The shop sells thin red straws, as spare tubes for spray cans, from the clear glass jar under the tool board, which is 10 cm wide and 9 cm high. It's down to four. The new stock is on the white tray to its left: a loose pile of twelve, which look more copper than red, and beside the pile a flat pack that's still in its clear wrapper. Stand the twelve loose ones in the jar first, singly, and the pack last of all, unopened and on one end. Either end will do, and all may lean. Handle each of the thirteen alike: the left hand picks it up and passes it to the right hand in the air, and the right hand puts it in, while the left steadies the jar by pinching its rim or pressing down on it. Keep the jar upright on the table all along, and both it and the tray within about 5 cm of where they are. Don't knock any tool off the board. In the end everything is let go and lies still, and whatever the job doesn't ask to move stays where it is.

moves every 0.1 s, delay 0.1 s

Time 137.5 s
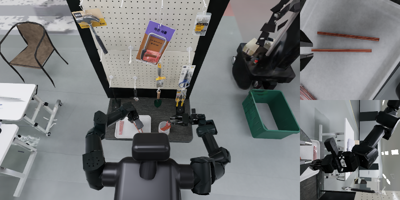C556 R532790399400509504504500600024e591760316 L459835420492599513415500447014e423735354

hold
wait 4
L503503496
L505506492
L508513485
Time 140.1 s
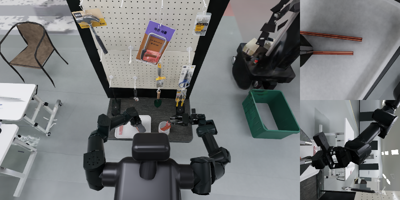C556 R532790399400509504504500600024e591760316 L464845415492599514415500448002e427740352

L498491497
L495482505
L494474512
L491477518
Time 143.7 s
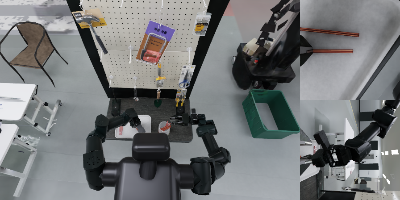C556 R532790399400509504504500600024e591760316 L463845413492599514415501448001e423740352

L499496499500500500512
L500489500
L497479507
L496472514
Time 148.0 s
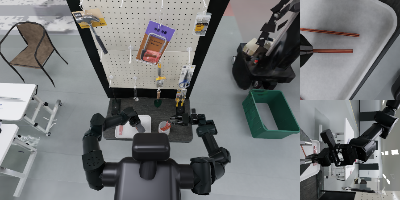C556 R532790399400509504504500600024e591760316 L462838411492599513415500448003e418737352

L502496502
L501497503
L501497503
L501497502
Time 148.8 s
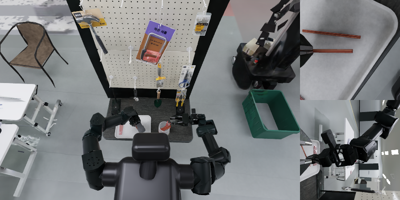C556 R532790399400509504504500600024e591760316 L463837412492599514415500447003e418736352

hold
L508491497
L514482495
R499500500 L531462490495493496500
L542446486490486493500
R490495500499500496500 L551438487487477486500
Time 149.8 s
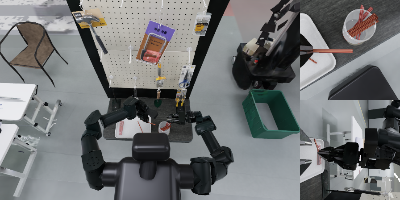C556 R526788400402519505505501600024e595758315 L489805403520597488447500415003e416732353

R466482500500499487500 L506494497492467472500e472538464
R474485500500498490500 L498505495493476480500
R482488500501498494500 L497505496496485488500
R492496500 L500502497499493494500
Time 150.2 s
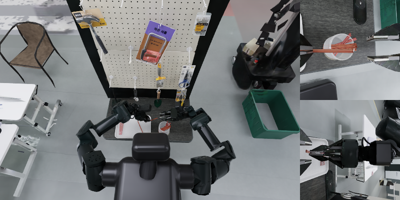C556 R513781401407535504505501600024e597754319 L493799403557582494490500401003e407744342

R496499499 L498502497
L499501498
L499502499
L499502499
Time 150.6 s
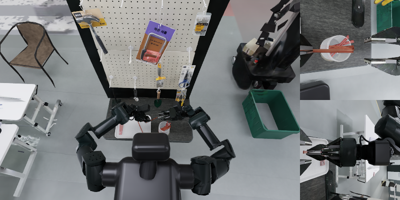C556 R511780401407537504504500600024e596754320 L494799402562579497495500400003e405746340

L499502499
L499502499
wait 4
R497504500
R493507500
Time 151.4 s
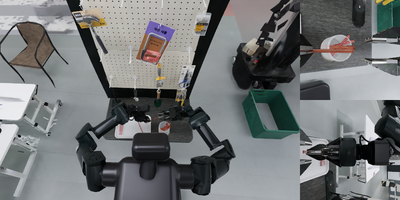C556 R511780401407538504504500600024e596754320 L494800402562579497496500400003e405746339

R488512499
R486516499
R488515499
R491511499
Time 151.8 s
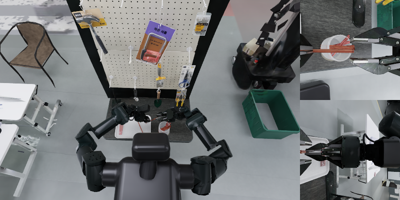C556 R506785401407538504504500600024e593756321 L494800402562579497496500400003e405746339

R495506500500500500476
R498503499500500500476
R500501500500500500487
hold
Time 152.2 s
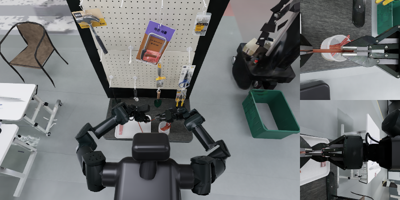C556 R505787401407538504504500600003e591757321 L494800402562579497496500400003e405746339

L500499500500500500521
L500499500500500500521
L498498500500500500515
L496496501
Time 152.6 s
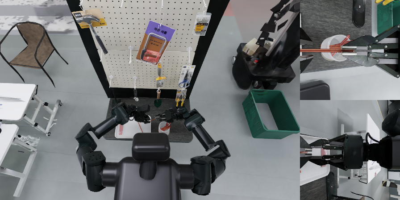C556 R505787401407538504504500600003e592757321 L493800402562579497496500400021e405746339

R510502500500500498498 L498495500
R520504500500500496498 L501495499
R533507501500500493498 L518506494500500497500
R541507501500500491498 L533518490500500496500
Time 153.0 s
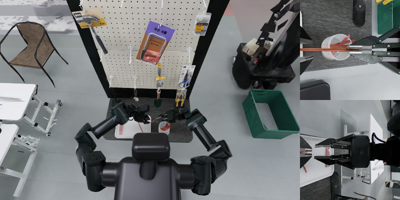C556 R510789400409542503504500600003e594755320 L494799401562578498496500400023e405747339

R546506502500500491498 L544528482499501495500
R546506502500500491498 L546530481499501495500
R541506503500500492498 L546531480498500495500
R536505503501500493498 L546531481499500495500
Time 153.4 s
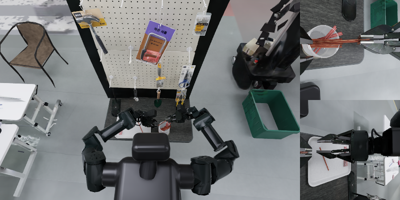C556 R525792400414552502503501600003e600751319 L508808397566575498496501400023e413753338

R521502503501500496498 L533523485499501496500
R509500502 L520515490
R502499501 L508506498
R502499501 L504501498
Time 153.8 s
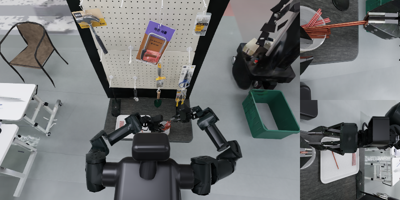C556 R535794401418557502502500600003e603748318 L522817391570571497496500400023e422758336

R502499501
R501499501
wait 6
L503507500
L506514500
L507520499
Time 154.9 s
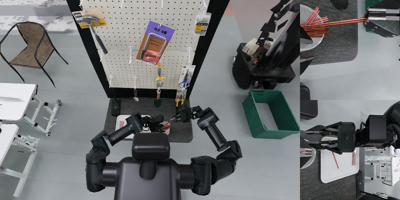C556 R535794401418557502503500600003e603748318 L523818391570571497495500400023e424759336

L507523499
L504515499500500500476
L501506499499500500476
R500504500 L500501501500500499487
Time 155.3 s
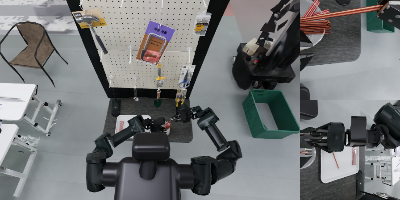C556 R535794401418557502503500600003e603748318 L526825391570571497495500400008e428760336

R500509500
R498521500 L498501501
R495531498 L498501501
R490539497 L498501501e497496505
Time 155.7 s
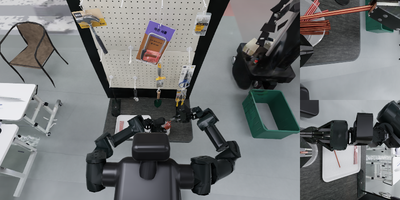C556 R535797402418557503503498600003e602749318 L526825391571570497495500400003e428760336

R487541498 L498501501e497495505
R486536497 L498502501
R487529498
R490519499
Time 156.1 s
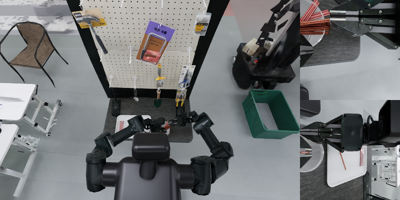C556 R530813401418557503503499600003e594755320 L526825391571570496495500400003e427759337

R492513498
R496507499500500499522
R497504499499500499522
R498501499499500500517
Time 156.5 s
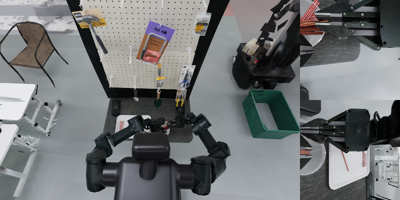C556 R528817401418558503503500600014e591757321 L526825391571570496495500400003e427759337

R498500499500499501505
R498501498
R498501499
R498501499
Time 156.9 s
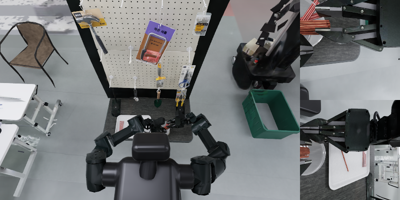C556 R528817401418558502503500600024e591757321 L526825391571570496495500400003e427759337

hold
hold
R503497500 L499501500500499501522
R506493500 L499500500500499501522
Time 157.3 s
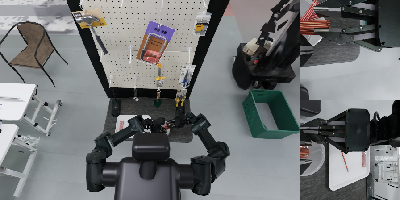C556 R528817401418557502502500600024e591757321 L526825391571570496495500400003e427759337

R510485500500501502500 L499493500500500500516
R512479500500501505500 L499485500
R509474498501501511500 L494478502
R505471498501501517500 L490474502
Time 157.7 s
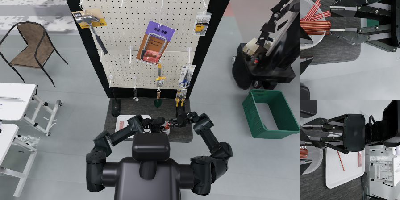C556 R531810401415552502503500600024e594756320 L524823390570571496495500400023e425758337

R504472497501501519500 L471481504501503502500
R503472498501502519500 L454490503501506505500
R503473497501501519500 L438497507503516515491
R503473498501501519500 L435498507505527522491
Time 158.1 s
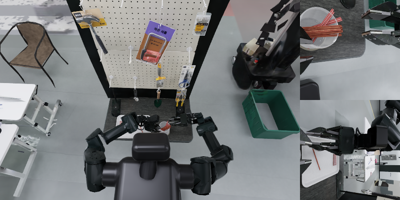C556 R532797399404526503503500600024e594758317 L510818391565576491487499401022e416753339

R502482499500502513500 L434498526511531526493
R502490499500501508500 L433501538514533527500
R501495499500500504500 L437512545517533525500
L442523548520534523500
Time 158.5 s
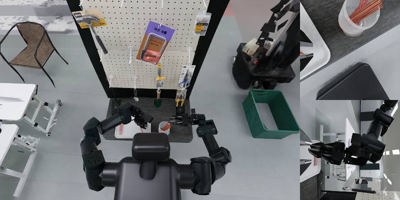C556 R532790399401509504504500600024e592760316 L483819400526595483442501418014e414741348

L462530544521532520500
L482530544522531517500
L498524531515522511500
L501519521509513506500
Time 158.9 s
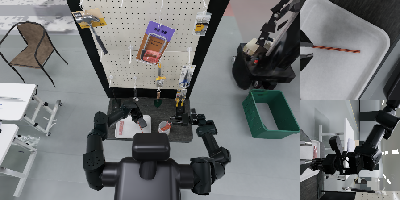C556 R532790399400509504504500600024e591760316 L469832418497600508412501453014e426736354

L501509512505505502500
L501501504
L501499502
L502499501
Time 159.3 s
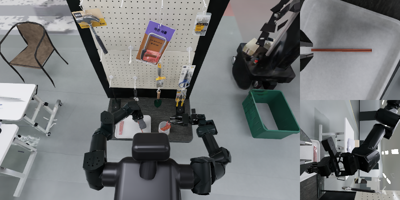C556 R532790399400509504504500600024e591760316 L469835422494599514408500460014e434737355

L502499501
L503499500
L502499501
L501499501
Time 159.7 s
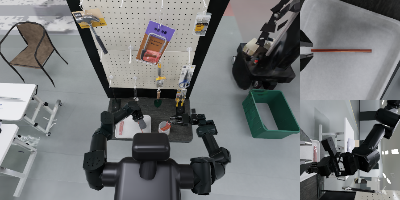C556 R532790399400509504504500600024e591760316 L469835422494599514408500460014e434737355

hold
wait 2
L502503496
L504506491
L505513484
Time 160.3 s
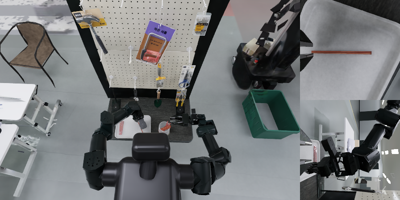C556 R532790399400509504504500600024e591760316 L470835421494599515408501460014e433737355

L505519481
L504521484
L502521488
L501516494
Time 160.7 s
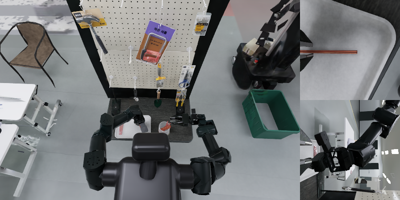C556 R532790399400509504504500600024e591760316 L472841416494599515408501460014e432740353

L500512497
L499507498500500500491
L499504498500500500491
L499502498
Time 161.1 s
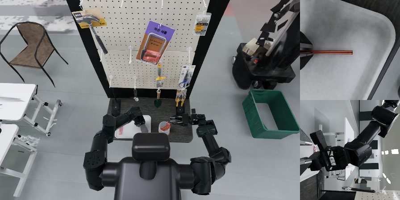C556 R532790399400509504504500600024e591760316 L472845415494599515408501460006e435742352

L499502499
L499502499
L499502499
L499502498
L499502498
L499502498
L499502498
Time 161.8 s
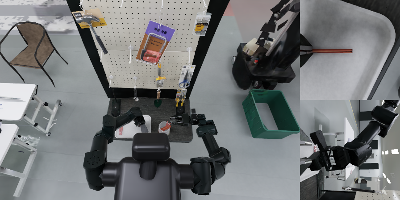C556 R532790399400509504504500600024e591760316 L472845415494599515408501460003e435742352

L499496499
L499489499
L503474499
L507461500
L522443495498497498500
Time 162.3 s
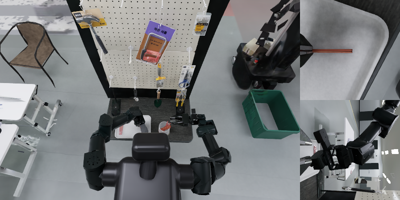C556 R532790399400509504504500600024e591760316 L472839414493599514409499460003e429739353

L533430489496493497500
R498499501 L542426486490482491500
R497498501500500498500 L540429483484472486500
R485493501500500494500 L531445485483467482500e490507494
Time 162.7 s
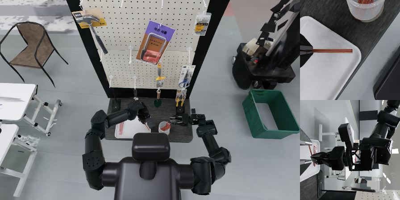C556 R532790399400509505505500600024e591760316 L483817408496600503416499446003e422734355

R475488501500499490500 L524460485483465479500e485517487
R468484499500498489500 L512482487484463476500
R467481501501498488500 L505493493487464475500
R467481500501498488500 L499500497491467477500
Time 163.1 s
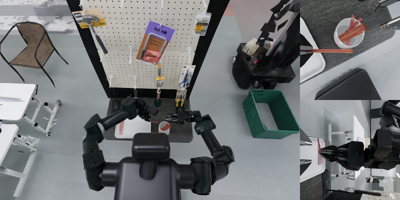C556 R523786400403524505506501600024e596757316 L493800402535593486459501409003e415740349

R467481501501499488500 L500500498494469478500
R477487500500499492500 L500500497497481485500
R487491499501498496500 L498501497499492493500
R495498499 L500498500500497497500
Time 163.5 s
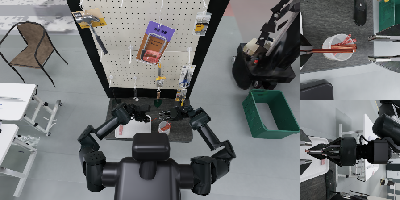C556 R512780401407537505505500600024e597753319 L493800402560580496494500400003e408750338

R497499499
hold
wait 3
R495504500
R492508500
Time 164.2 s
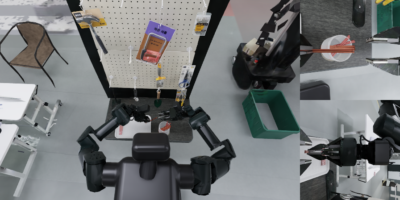C556 R512780401408538504504500600024e597753320 L493800402562579497496500400003e407751337

R488513499
R486517500
R486516499
R490513499
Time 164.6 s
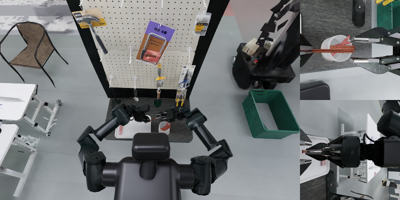C556 R506785401408538504504499600024e593755321 L493800402562579497496500400003e407750337

R495507499499500501476
R498504499499500501476
R499502500500500500486
hold
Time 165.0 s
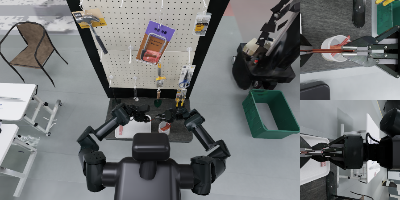C556 R504787401407537504504500600003e591757321 L493800402562579498496500400003e407750337

L501500499500500500521
L501500499500500500521
L499498500500500500515
L497497500
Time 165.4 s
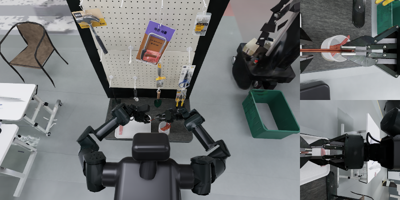C556 R504788401407538504504500600003e592757321 L493800402562579498496500400021e407750337

R510502500499500498498 L498496499
R520504501499500496498 L500497499
R534506504500500493498 L517508493500500498500
R543507506500499491498 L532519488499500496500
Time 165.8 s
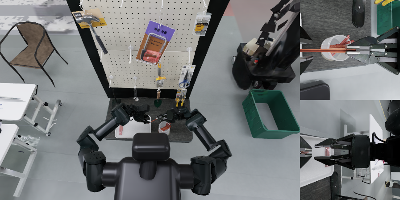C556 R509789401409541503504501600003e594755321 L494799402562578498496501400023e408751337

R548506507500500491498 L543529481498501495500
R547506506501500491498 L545532481499501495500
R542506505500500491498 L546532481499501495500
R537505505500500492498 L545531481499500495500
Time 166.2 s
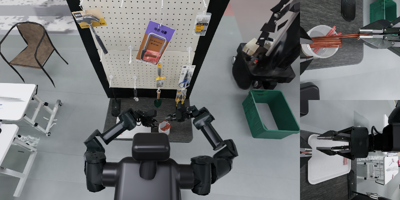C556 R528793403415553502503500600003e600750320 L510809396568574498496501400023e416757335

R521502503500500496498 L532523485499500497500
R508501501 L520515489
L508507497
L504503498
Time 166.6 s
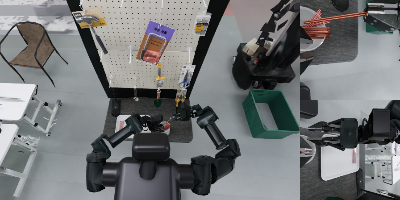C556 R535794404418557502503500600003e602748320 L522817391570571497496500400023e424761333

hold
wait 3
L503507499
L506514499
L507520498
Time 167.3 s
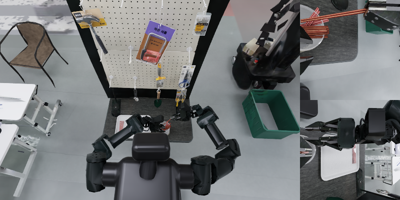C556 R535794404418557502503500600003e602748320 L523819391570571497496501400023e426762333

L507522498
L504515499499500499476
L501506499499500499476
R501505500 L500501500500500500487e497496505
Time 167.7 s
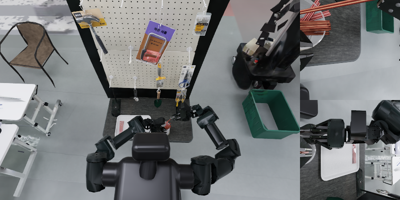C556 R535794404418557502503500600003e602748320 L525825391571570497496500400008e429763333

R501510500 L500501500e497495506
R497521499 L498501501
R494530499 L498501502
R490538498 L498501501
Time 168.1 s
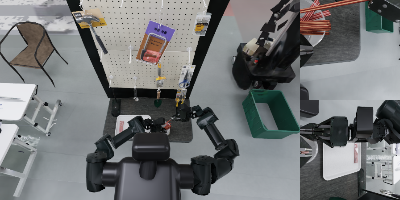C556 R535797404418557503503499600003e600749321 L526825391571570497495500400004e429762334

R488540499
R486535498
R487528499
R490519499 Le497495505
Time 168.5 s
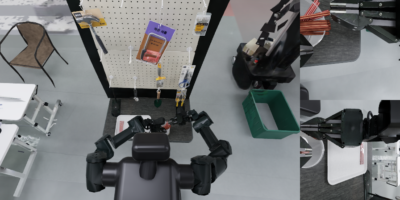C556 R530813404418557502503500600003e593755323 L526825391571570497496500400004e429762334

R493512500 Le497495506
R496506500500500500522
R497503500500500500522
R498501500500500500517
